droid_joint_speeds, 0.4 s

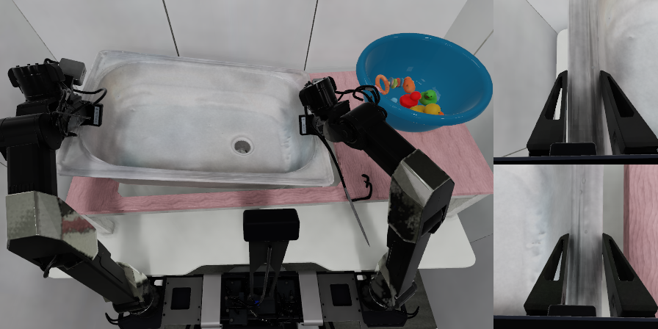R joints 32 109 -112 53 -22 21, 390 -159 222, 70 -2 -71, 4 -100 6, 31. L joints 9 98 -119 55 5 21, 380 404 322, 78 22 -58, 1 -94 -35, 31. Camera -85 18 804, 51 1 -86, -2 -100 -3

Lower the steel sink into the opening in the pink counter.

[-0.21, -0.10, 0.02, 0.08, -0.03, -0.32, 1.00, -0.27, -0.30, 1.08, -0.73, 0.07, -0.36, 1.00]
